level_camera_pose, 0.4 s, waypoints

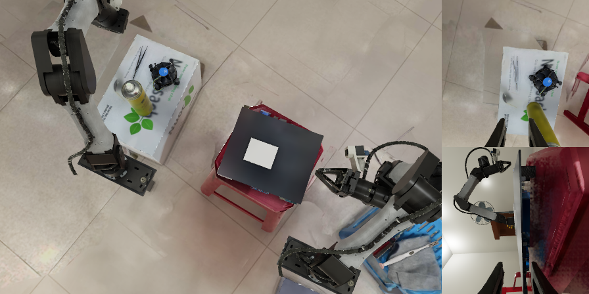R 274 1056 148, -92 5 40, 4 100 -3, 32. L -300 1047 587, 9 96 25, 95 -1 -32, 26. Camera 1552, 0 98 20, 100 0 0
R568764287408505540504600497032 L425762397509596525595499468026

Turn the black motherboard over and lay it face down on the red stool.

R579756287412529538526596487032
